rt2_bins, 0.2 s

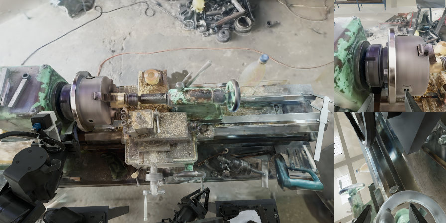R 87 -146 976, 70 -66 -28, 1 40 -92, 44. L 268 256 1227, 93 1 -38, 0 -100 -1, 35. Camera 70 -24 1766, 39 -1 -92, -4 -100 -1

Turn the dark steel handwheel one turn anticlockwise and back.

0 128 127 128 128 128 126 230 128 128 128 128 128 128 156
